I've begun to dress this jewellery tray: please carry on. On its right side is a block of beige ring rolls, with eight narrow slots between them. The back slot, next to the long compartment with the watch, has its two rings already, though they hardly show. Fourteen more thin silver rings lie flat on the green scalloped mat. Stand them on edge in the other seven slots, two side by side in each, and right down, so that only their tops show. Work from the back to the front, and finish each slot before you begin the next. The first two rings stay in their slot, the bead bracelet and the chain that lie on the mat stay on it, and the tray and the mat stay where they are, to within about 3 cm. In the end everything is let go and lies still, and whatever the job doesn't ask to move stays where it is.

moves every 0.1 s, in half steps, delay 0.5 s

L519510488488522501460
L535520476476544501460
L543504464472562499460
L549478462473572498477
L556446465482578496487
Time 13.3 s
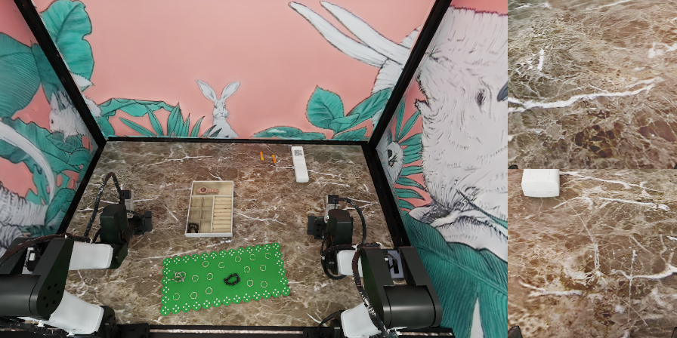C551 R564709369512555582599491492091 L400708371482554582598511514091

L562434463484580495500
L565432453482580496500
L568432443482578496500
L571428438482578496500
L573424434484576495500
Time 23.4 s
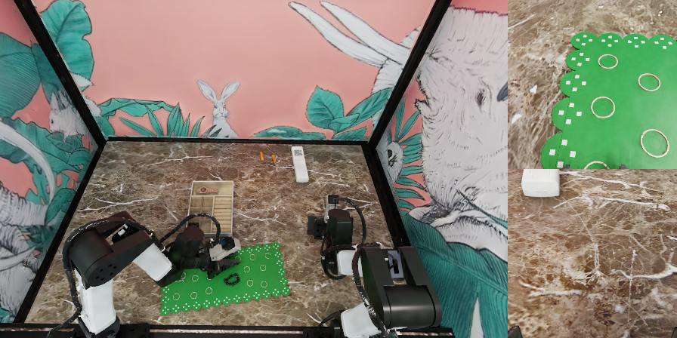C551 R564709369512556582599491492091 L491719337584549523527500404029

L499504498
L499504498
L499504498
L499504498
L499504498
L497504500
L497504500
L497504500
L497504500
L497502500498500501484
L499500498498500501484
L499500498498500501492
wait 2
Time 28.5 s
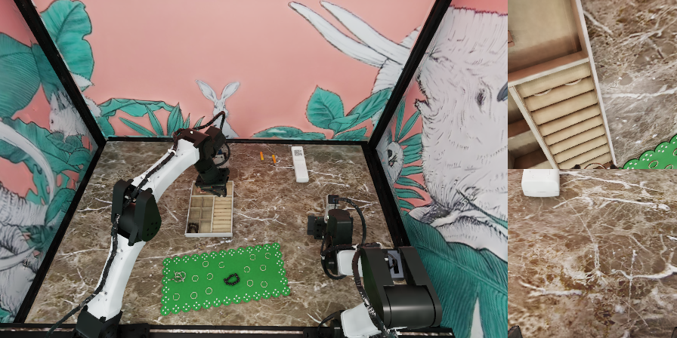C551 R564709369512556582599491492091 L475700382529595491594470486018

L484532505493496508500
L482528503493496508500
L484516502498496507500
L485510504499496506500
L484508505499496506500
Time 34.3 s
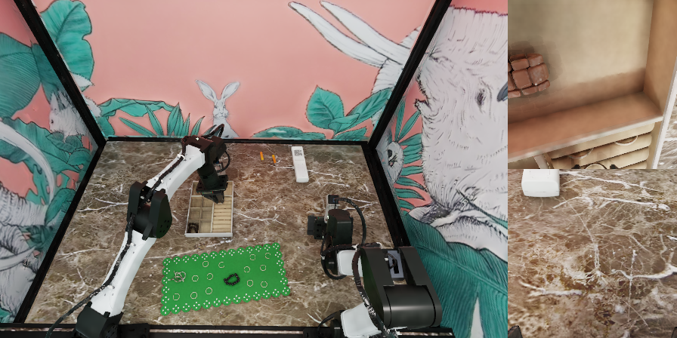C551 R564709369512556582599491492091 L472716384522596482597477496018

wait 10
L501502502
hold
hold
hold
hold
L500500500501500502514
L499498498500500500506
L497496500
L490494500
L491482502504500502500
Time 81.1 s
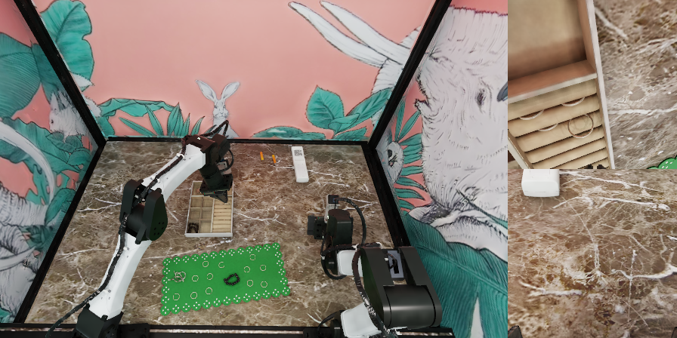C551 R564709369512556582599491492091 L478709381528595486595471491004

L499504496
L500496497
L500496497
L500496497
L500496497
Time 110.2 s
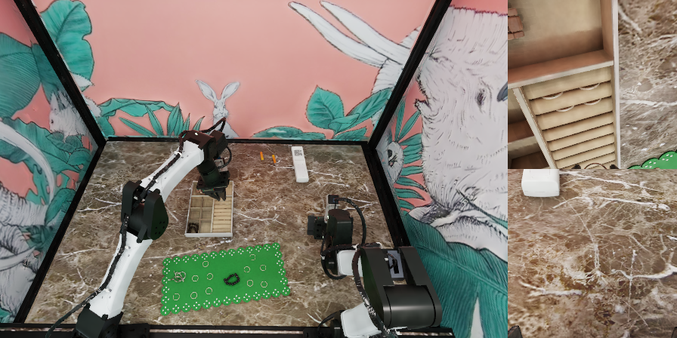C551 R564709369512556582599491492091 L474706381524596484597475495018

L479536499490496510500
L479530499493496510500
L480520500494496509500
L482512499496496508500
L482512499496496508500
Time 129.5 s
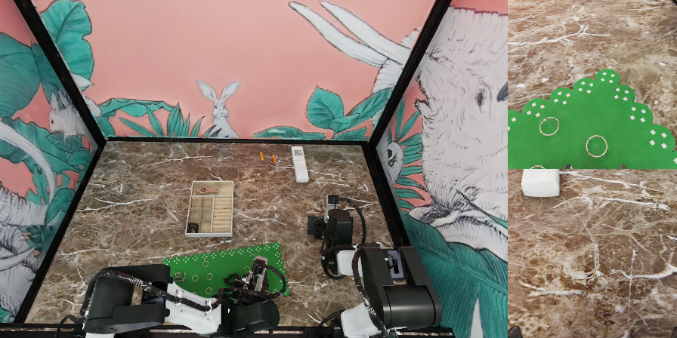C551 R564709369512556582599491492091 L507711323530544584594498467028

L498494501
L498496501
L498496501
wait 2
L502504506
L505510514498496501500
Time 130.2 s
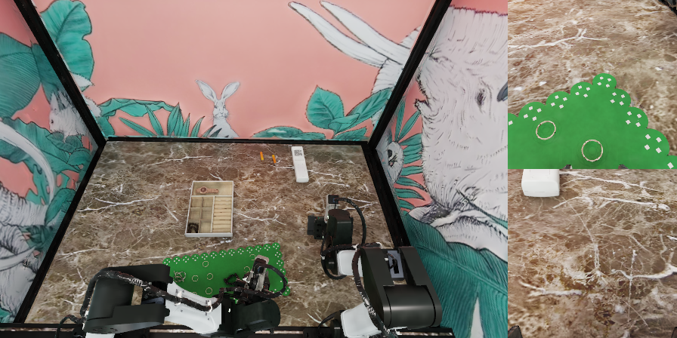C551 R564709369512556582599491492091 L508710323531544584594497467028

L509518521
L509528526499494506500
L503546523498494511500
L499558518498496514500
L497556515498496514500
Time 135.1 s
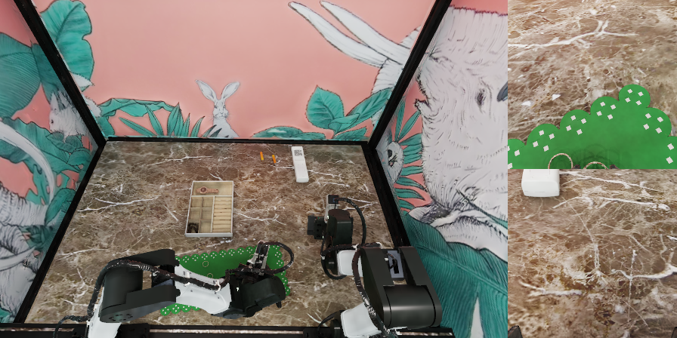C551 R564709369512556582599491492091 L506713336520554581596504474018

L426494519392510507500
L426508509387506500500
L431512505393502491500
L444502505403498481500
L460498513425494474500
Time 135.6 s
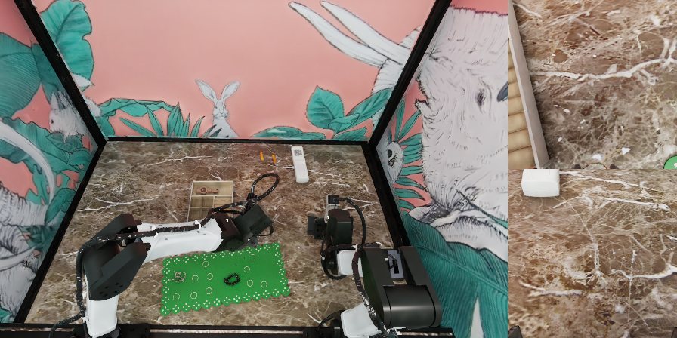C551 R564709369512556582599491492091 L495704357511584553597503476018

L471496522444494472500
L483502521463494478500
L492506519475496481500
L496512508483498488500
L502512506491500492500
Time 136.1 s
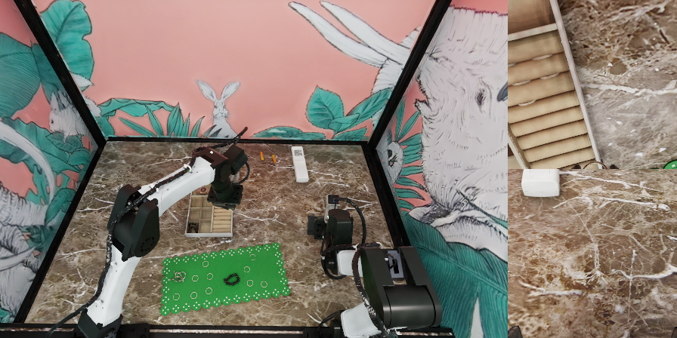C551 R564709369512556582599491492091 L482704373515599501598485486018

L506516498492502496500
L505518494490502497500
L503518490492502499500
L500516487492502499500
L500508487493502498500
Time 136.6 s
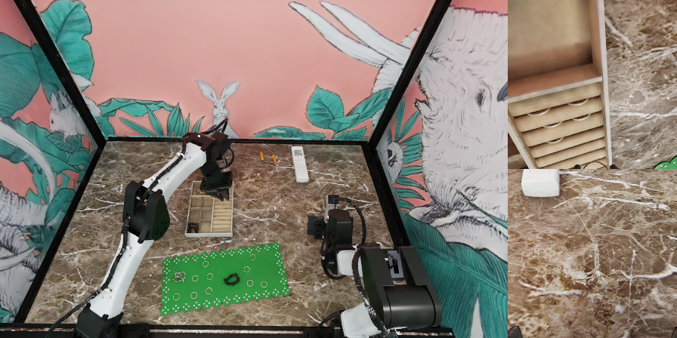C551 R564709369512556582599491492091 L477708382526595486596473496018

L500506487493502498500
L502504489493502498500
L502504489493502498500
L502502489495502496500
L503498490
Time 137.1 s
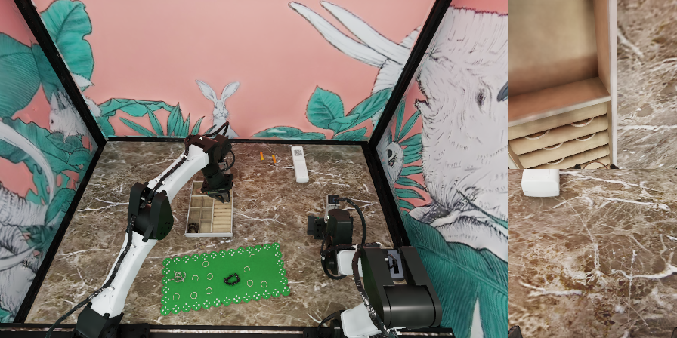C551 R564709369512556582599491492091 L477712383526595484596473497018

L502496493
L503492498
L500490500
L500492500
L498492501
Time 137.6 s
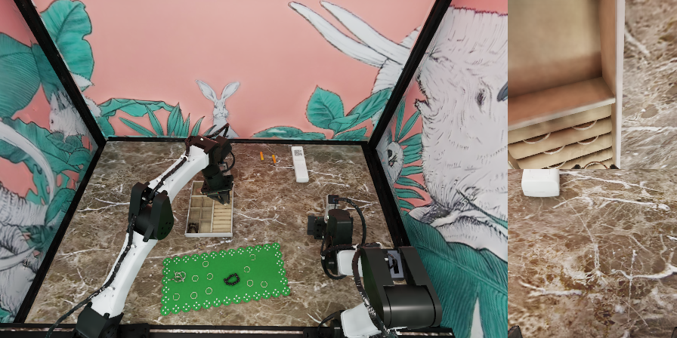C551 R564709369512556582599491492091 L477713382526595482596473497018

L498492501
L501490502
L501490502
L501490502
L502490503
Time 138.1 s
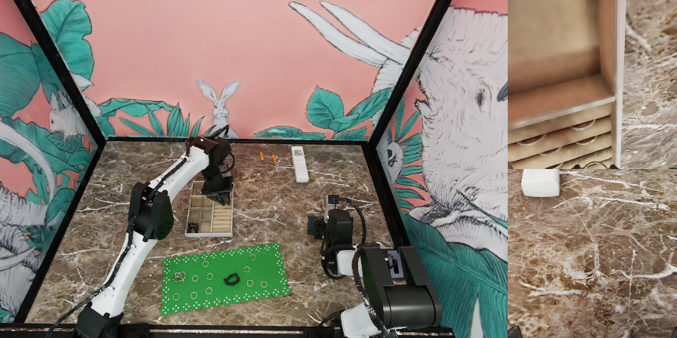C551 R564709369512556582599491492091 L478714381527594480596472497018

L502490503
L502482503
L502474506506500498500
L501482504
L501490502503500500500
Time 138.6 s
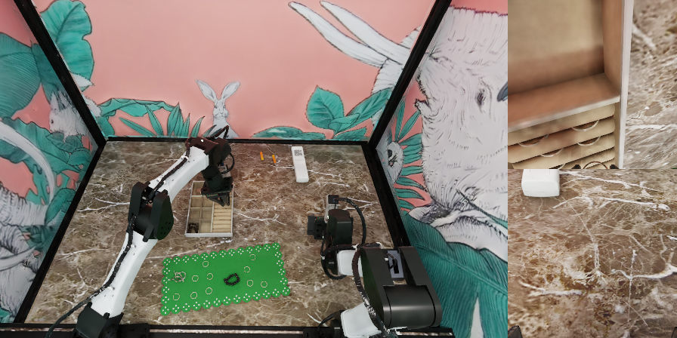C551 R564709369512556582599491492091 L477714381526594479596472497018

L500500500
L500510500
L500512500
L500512500
L500512500
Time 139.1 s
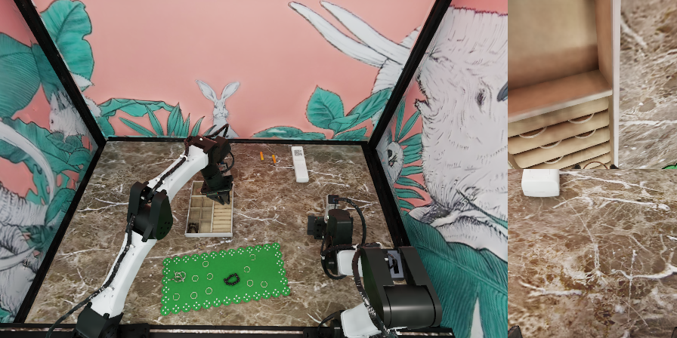C551 R564709369512556582599491492091 L478712381527594481596472497018

L500512500
L500512500
L500512500
L500510500
L500510500
L500510500
L498510501
L498510501
L500510500
L500508500
L500506500
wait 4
L498510497496500501500
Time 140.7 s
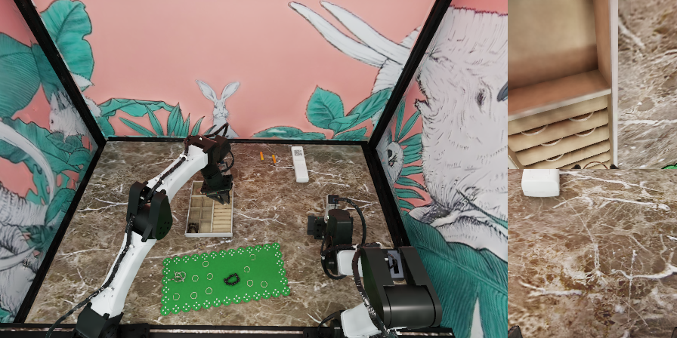C551 R564709369512556582599491492091 L477712381527594481596472497018

L495520494492500503500
L496522491492500503500
L495522486491500504500
L496510488494500502500
L494508489494500502500
L494508489494500502500
L496508488494500502500
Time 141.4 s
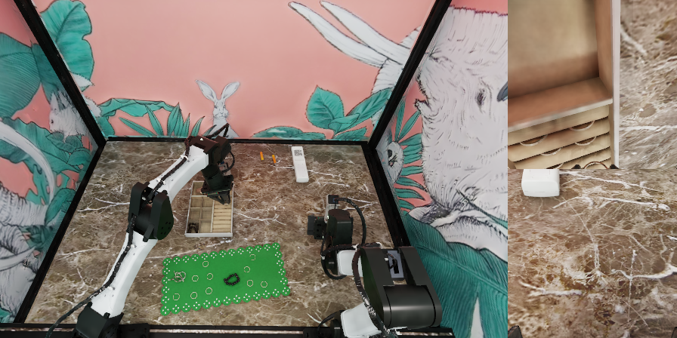C551 R564709369512556582599491492091 L478715382526594481596472497018

L496508488494500502500
L496508488494500502500
L494506489
L497504492
L498504491
L497502492
L497502492
L497502492
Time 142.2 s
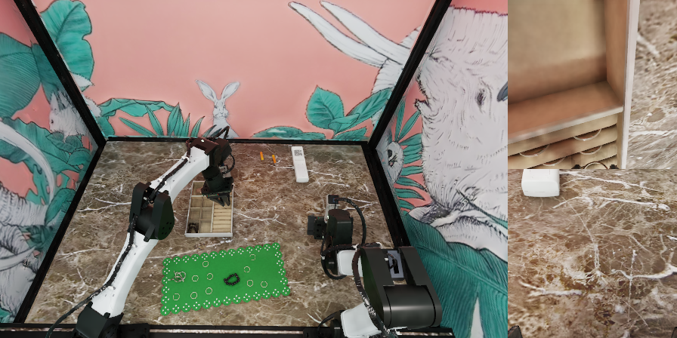C551 R564709369512556582599491492091 L477715381526594480596473497018

L497502492
L498502494
L495502496
L494502495
L495502496
L495500494
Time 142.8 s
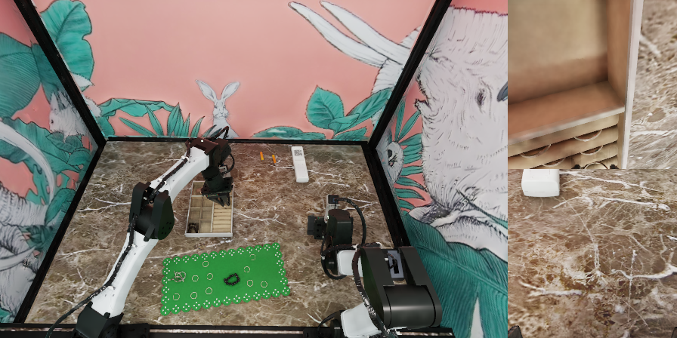C551 R564709369512556582599491492091 L477716381527594479596472498018

L496498491497500502500
L496498491
L496498491
L496500491
L497502492
L497502492
L497500492
L497500492
L497500492
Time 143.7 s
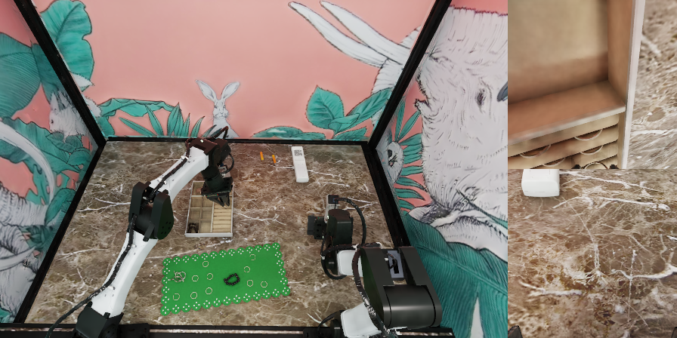C551 R564709369512556582599491492091 L477716381527594479596472498018

L497500492
L495500494
L497500492
L495500494
L495502494
L496502495
L496502495
L496500495
L498500497
L502498503
L502498503
L502498503
L502498503
L502498503
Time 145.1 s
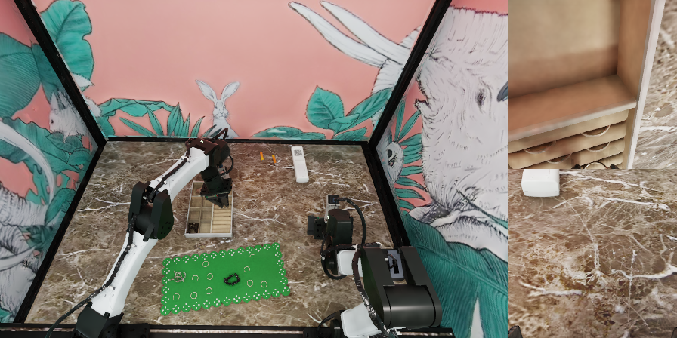C551 R564709369512556582599491492091 L476716380526594477596473499018

L502498503
L504500505
L504504505
L502504506
L502502506
L504502505
L504502505
L502502506
L502502506
L504502505
L504502505
L504502505
L504502505
L504502505
L502502506
L504502505
L502502503
L502500503
L502500503
L504496502502500499514
L504494499502502499506
L500492500
L494492502
L492478503503498498500
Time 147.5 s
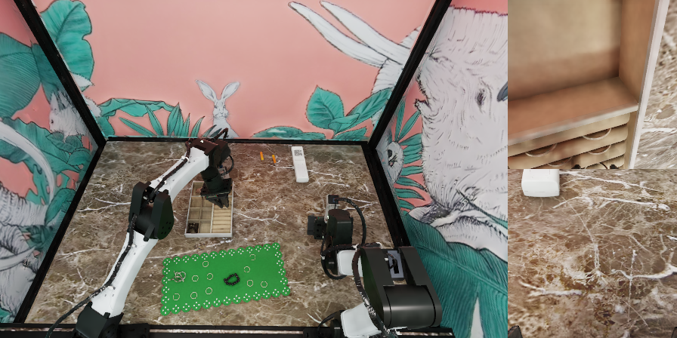C551 R564709369512556582599491492091 L476716380525594477596474499018

L490466503
L492460499
L496454491
L496454491
L495456494
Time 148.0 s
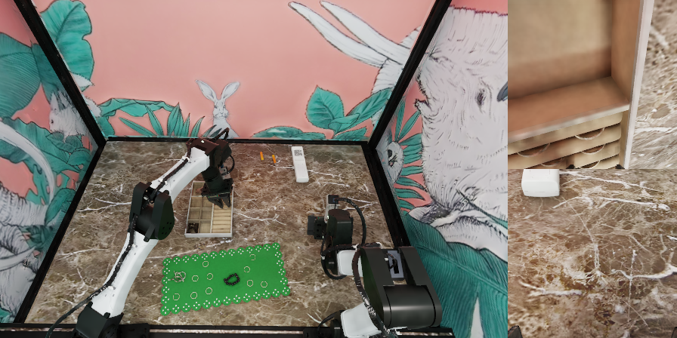C551 R564709369512556582599491492091 L477716380526594477596473498024

L496456498508500497500
L497456500508500497500
L496456501508500497500
L498454507509500496500
L499456506506500495500
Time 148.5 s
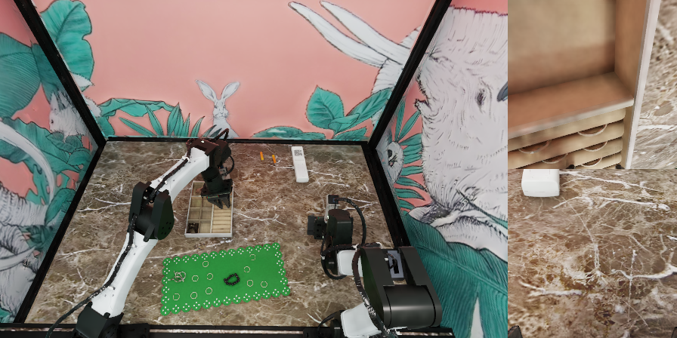C551 R564709369512556582599491492091 L477716379525594476596473498024

L501462504506500495500
L502478503
L504490505
L504500502
L503504500
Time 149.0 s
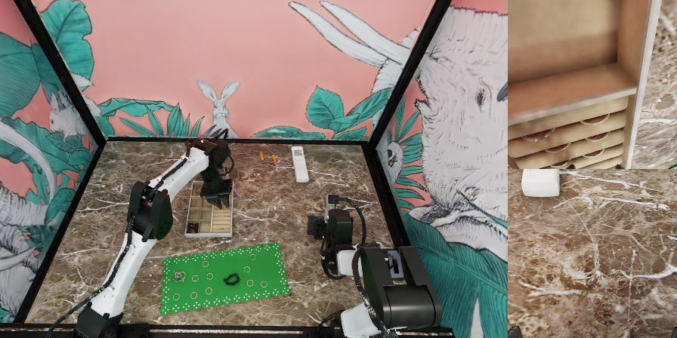C551 R564709369512556582599491492091 L476714378525594476596474498024

L503504500
L501504502
L503504500
L503504500
L501504502
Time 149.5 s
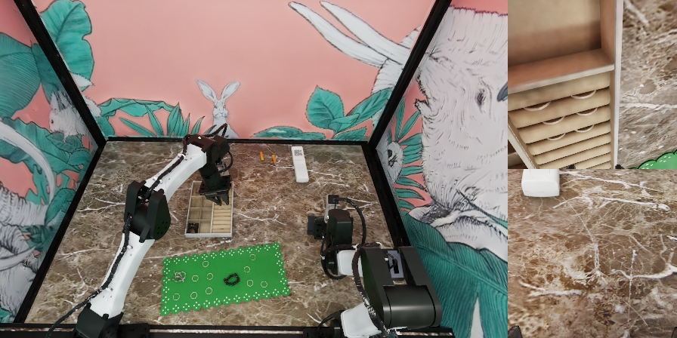C551 R564709369512556582599491492091 L476710379526594479596473498024

L503504500
L502504499
hold
L495496504509494508505
L489486508516488518505
L480472503530478533500
L479454499543470543500
L478448474558464549500
L479446466569460551500
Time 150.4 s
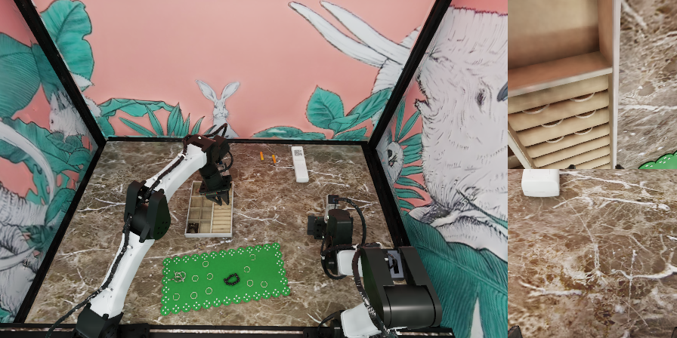C551 R564709369512556582599491492091 L476710379527594479596472498025

L476454453581458547500
L479456453590456539500
L477462447596458527500
L482460446603462517500
L482462441607468502500
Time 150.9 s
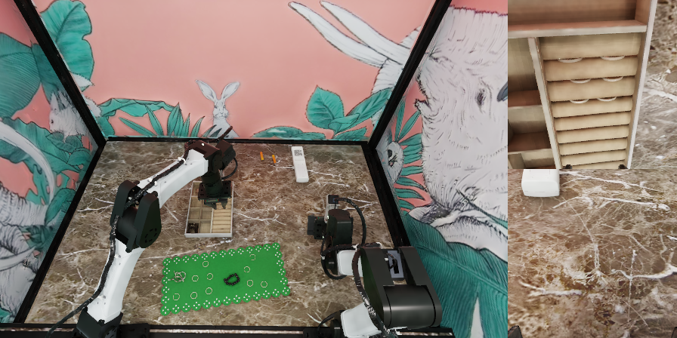C551 R564709369512556582599491492091 L473706371507600495600493504028

L484460437610476492500
L486468435601486484500
L487474437594492478500
L489484446580500479500
L489492453568504483500
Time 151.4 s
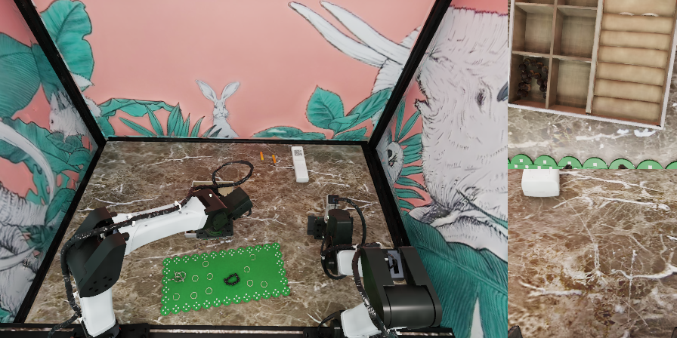C551 R564709369512556582599491492091 L469701348483591538598511517028

L491496469551506491500
L491498479539506495500
L491502492530504503500
L490510497523502510500
L489516516521512491500
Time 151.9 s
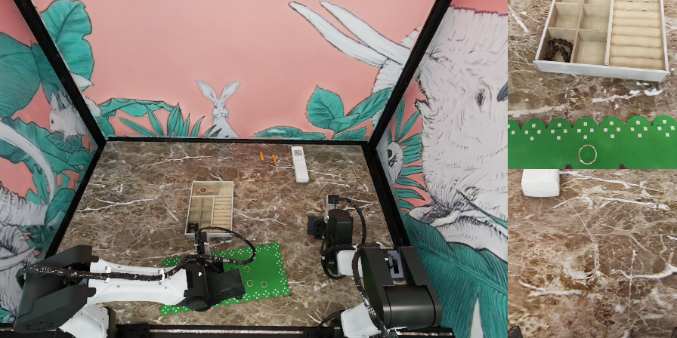C551 R564709369512556582599491492091 L465703327489564576599500514028

L489522528524524472500
L491514532521520474500
L522490536519508478500
L548476526515502483500
L531482517511500492500
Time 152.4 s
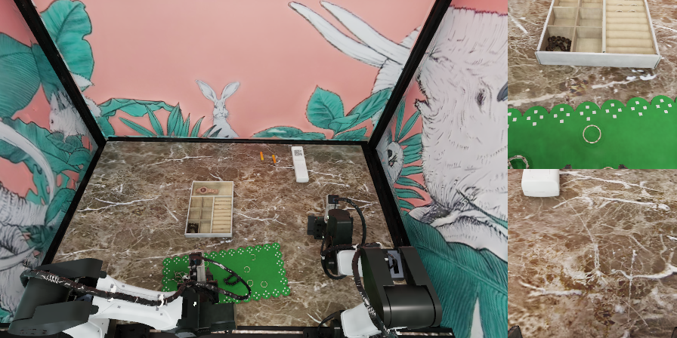C551 R564709369512556582599491492091 L464707322496554584600496507028

L517488512510498497500
L511490512509496498500
L507492510507496500500
L506494511508496501500
L503492510508496501500
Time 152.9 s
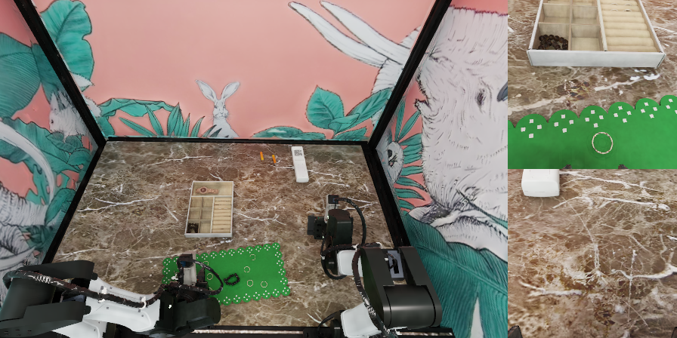C551 R564709369512556582599491492091 L461711325509549587599487497028

L502492509507496500500
L499490506507496500500
L498494504
L497498502
hold
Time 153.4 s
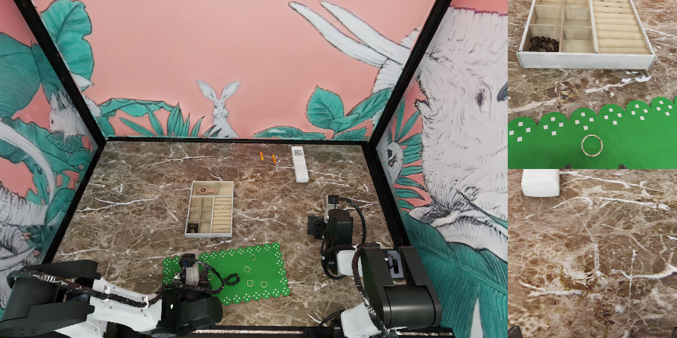C551 R564709369512556582599491492091 L463711325510548587599487496028

hold
hold
hold
L499508506498498504500
L501514512498494507500
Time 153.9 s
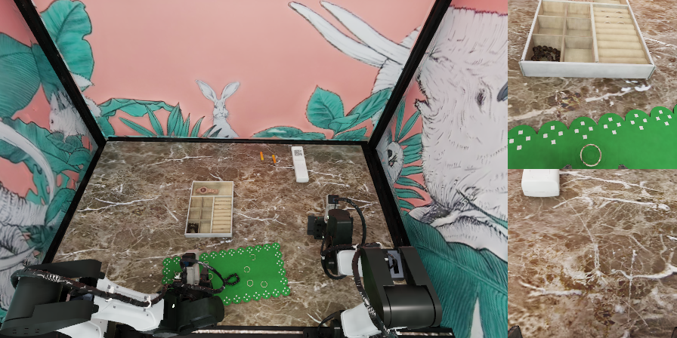C551 R564709369512556582599491492091 L463710326508545589599486498028

L503520518496492508500
L505522519496492508500
L501524517497492510500
L501526514496494511500
L504526512496494508500
L503524510496496508500
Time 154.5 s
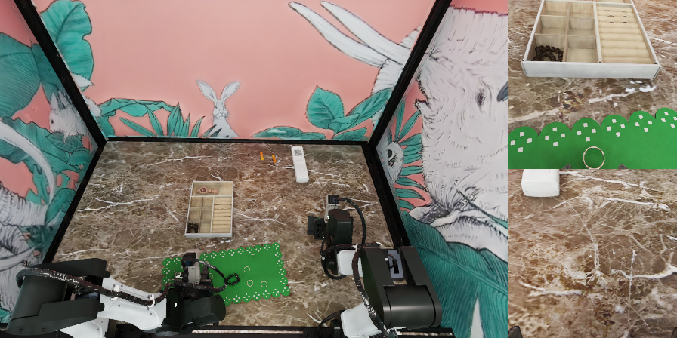C551 R564709369512556582599491492091 L463711327505545589599489500028

L500522507496496508500
L498520504496498508500
L500516503496498505500
L497516500496500505500
L497512500
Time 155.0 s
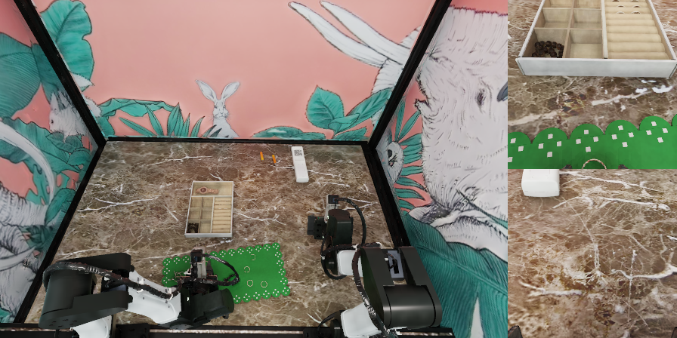C551 R564709369512556582599491492091 L463716331498547588600495505028

L499508498
L499504498
L499504498
L499504498
L499504498
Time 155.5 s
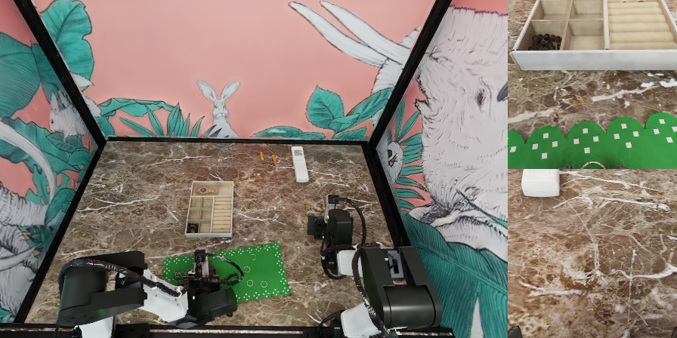C551 R564709369512556582599491492091 L463719332495547588600500506028

L499504498
L499504498
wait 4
L500502500498500501485
L500500500498500501485
L500500500498500501492
hold
hold
hold
L500486500500500500506
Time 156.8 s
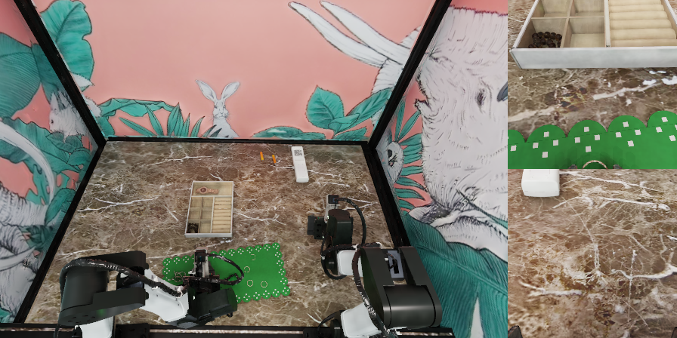C551 R564709369512556582599491492091 L463719332494548588600500506020

L500472500
L502460506498500494500
L504448512496498488500
L508446527487498490500
L512448536476498495500
L513454550462500503500
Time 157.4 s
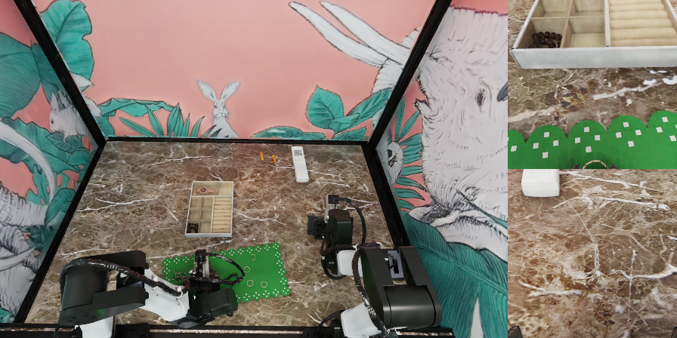C551 R564709369512556582599491492091 L463719332493549587600503506018

L514458555450504510500
L510472550435514517500
L508484540422522519500
L505496526411528518500
L505508516402532517500
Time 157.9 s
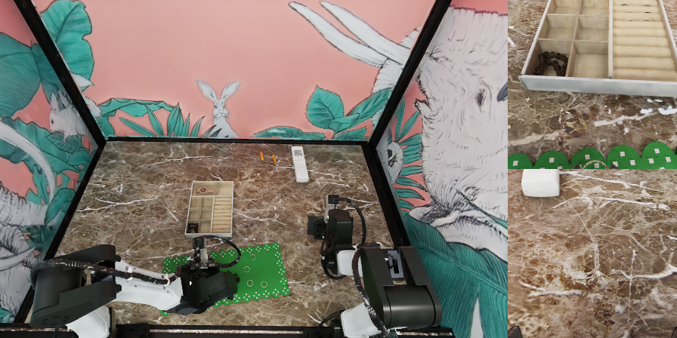C551 R564709369512556582599491492091 L464711337493555583599497511018

L505514504398534508500
L506508495396534496500
L511500494399532484500
L516490495404530473500
L522492509418524465500
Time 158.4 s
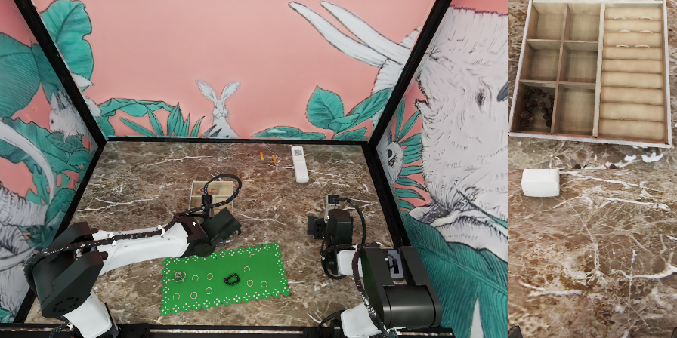C551 R564709369512556582599491492091 L467703353491583556599504510018

L522492519431518462500
L520498523449512463500
L519502525462508466500
L518508517472506473500
L518512517481506479500
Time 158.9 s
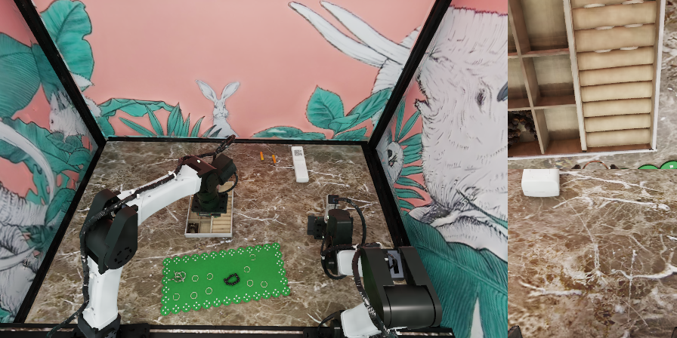C551 R564709369512556582599491492091 L469702365502600505600498497018

L512516506487504487500
L510520503491502492500
L508522497491502494500
L506524495490502497500
L507524492490502497500
